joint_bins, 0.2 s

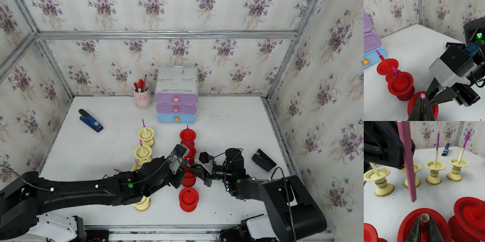R joints 15 80 15 38 -57 -22, 235 -96 103, 25 93 -25, 96 -26 -1, 11. L joints -68 82 49 12 -21 -9, 219 -75 189, 65 -66 -38, -71 -70 0, 4. Camera -139 -54 861, 63 -1 -77, -1 -100 1

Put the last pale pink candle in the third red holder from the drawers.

128 128 128 128 128 128 13 129 131 128 131 129 128 1
